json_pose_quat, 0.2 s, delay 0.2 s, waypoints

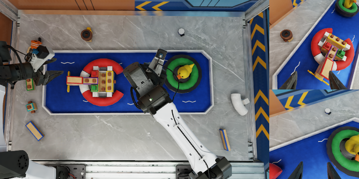R 460 -93 157, 65 -25 -72, -37 -93 -1, 41. L 454 285 180, 32 -66 -69, -84 -53 12, 58. Camera 301 -10 860, 10 -1 -100, 1 -100 1
{"right": {"position": [0.460, -0.093, 0.157], "rotation": [0.065, 0.909, -0.176, 0.371], "gripper": 0.041}, "left": {"position": [0.454, 0.285, 0.180], "rotation": [0.238, 0.815, -0.423, 0.317], "gripper": 0.058}}

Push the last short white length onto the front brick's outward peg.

{"right": {"position": [0.458, -0.167, 0.175], "rotation": [0.088, 0.903, -0.217, 0.360], "gripper": 0.040}, "left": {"position": [0.419, 0.303, 0.138], "rotation": [0.258, 0.715, -0.593, 0.265], "gripper": 0.057}}
